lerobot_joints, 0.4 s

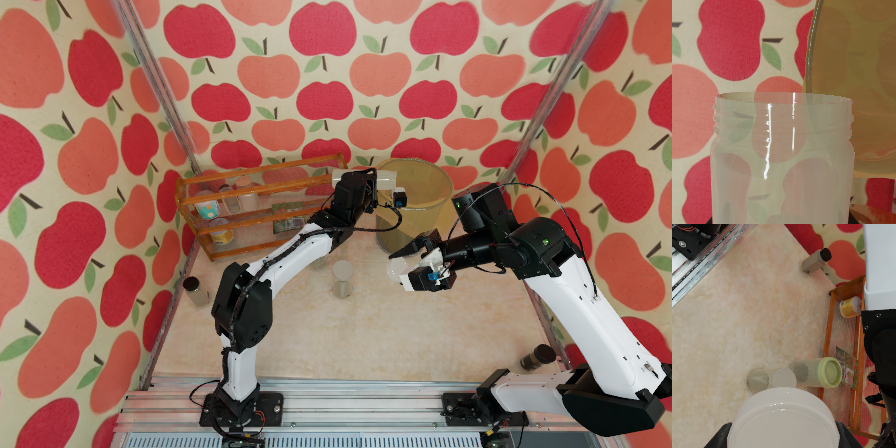R joints 34 76 100 -75 -35 -85, 185 -59 376, 12 77 -63, 70 39 60, 54. L joints -38 110 98 2 -12 80, 495 -30 337, 89 -42 -15, -20 -7 -98, 54. Camera -134 72 883, 65 0 -76, 0 -100 0
{"right_j1.pos": 34.0, "right_j2.pos": 76.1, "right_j3.pos": 100.3, "right_j4.pos": -75.3, "right_j5.pos": -35.5, "right_j6.pos": -84.8, "right_grip.pos": 56, "left_j1.pos": -37.8, "left_j2.pos": 109.7, "left_j3.pos": 97.6, "left_j4.pos": 2.5, "left_j5.pos": -12.3, "left_j6.pos": 79.8, "left_grip.pos": 56}

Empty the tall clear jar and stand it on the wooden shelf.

{"right_j1.pos": 34.0, "right_j2.pos": 76.1, "right_j3.pos": 100.3, "right_j4.pos": -75.3, "right_j5.pos": -35.5, "right_j6.pos": -84.8, "right_grip.pos": 40, "left_j1.pos": -33.4, "left_j2.pos": 93.2, "left_j3.pos": 79.0, "left_j4.pos": 6.7, "left_j5.pos": 2.3, "left_j6.pos": 71.3, "left_grip.pos": 38}
